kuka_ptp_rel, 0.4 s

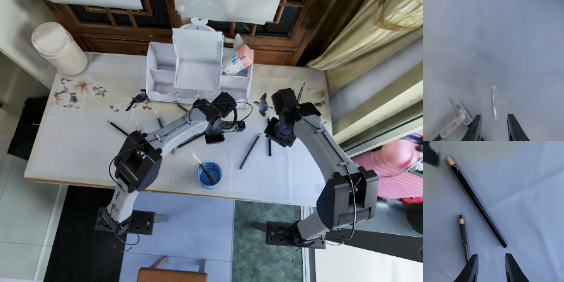R joints 17 104 80 -62 2 44, 333 -218 81, 6 -2 -100, -46 -89 -1, 31. L joints -40 128 103 -58 5 37, 340 2 33, 4 -14 -99, -98 -21 -1, 30. Camera 51 0 885, 30 2 -95, 8 -100 0

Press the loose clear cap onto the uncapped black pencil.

R: GRIP(30.0)
L: PTP_REL {A1 0.05, A2 0.68, A3 -1.60, A4 2.29, A5 0.14, A6 -0.18}
L: GRIP(29.5)
